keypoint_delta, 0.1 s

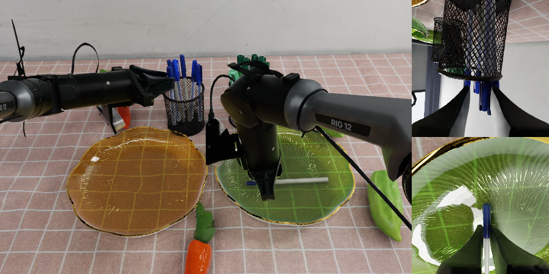R 95 495 389, 21 97 14, -2 -14 99, 8. L -92 397 560, 81 26 53, -57 11 82, 24. Camera 517, -2 70 71, 100 3 0

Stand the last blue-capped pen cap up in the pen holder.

R501493499498499510499501495 L495498496497502505503500498
